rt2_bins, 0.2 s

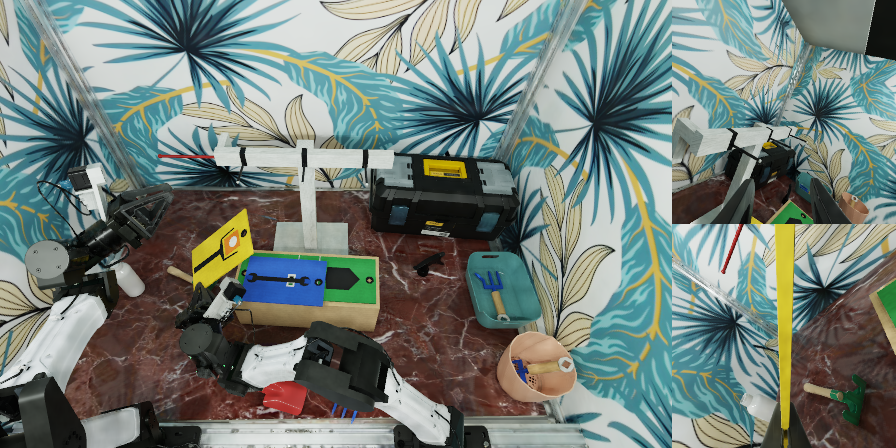R 281 222 172, 94 35 -3, 19 -60 -78, 4. L 330 227 424, 56 -77 30, -81 -44 39, 43. Camera -108 -64 896, 62 -2 -78, 0 -100 2

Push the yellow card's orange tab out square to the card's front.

0 139 126 132 95 113 140 255 128 128 128 128 128 128 138
